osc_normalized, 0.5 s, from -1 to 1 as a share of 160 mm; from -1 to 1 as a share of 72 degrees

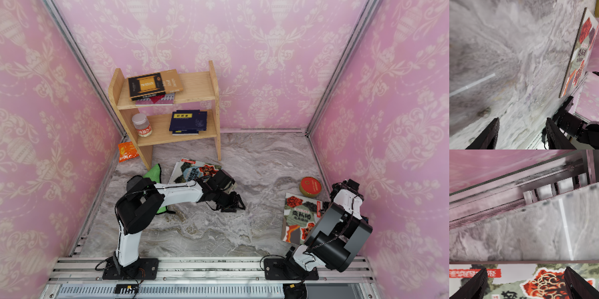R 161 -495 49, -6 -18 -98, -96 28 1, 78. L 228 -116 44, -12 -68 -72, -9 -72 69, 52. Camera -123 -57 885, 64 0 -77, 0 -100 0

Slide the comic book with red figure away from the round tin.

[0.003, 0.020, -0.048, 0.009, 0.002, 0.020, -0.71, 0.000, 0.000, 0.000, 0.000, 0.000, 0.000, -0.15]
